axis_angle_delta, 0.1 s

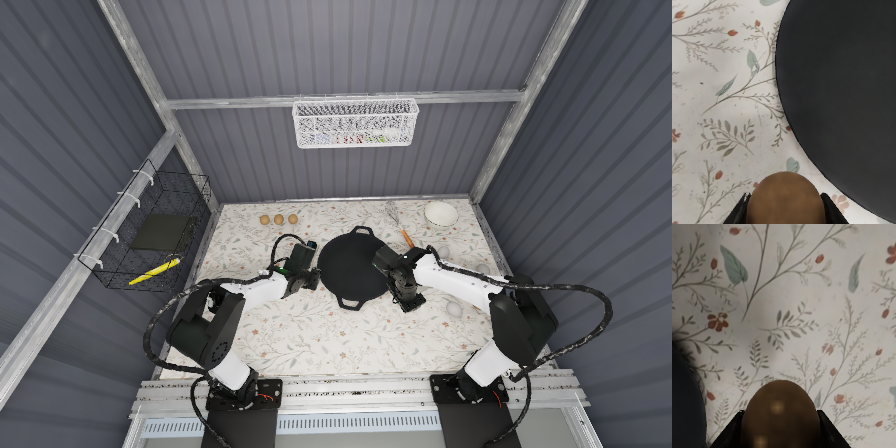R 225 -163 80, 7 -17 -98, -91 -42 0, 41. L 345 137 58, 55 -18 -82, -32 -95 -1, 41. Camera -132 45 890, 64 0 -77, -2 -100 -2

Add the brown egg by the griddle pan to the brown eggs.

right position: -0.3 4.0 -0.1; rotation: 0.35 -0.29 0.89 5.5; gripper: 3.7
left position: 4.6 0.4 0.9; rotation: -0.38 -0.71 0.60 2.6; gripper: 3.7
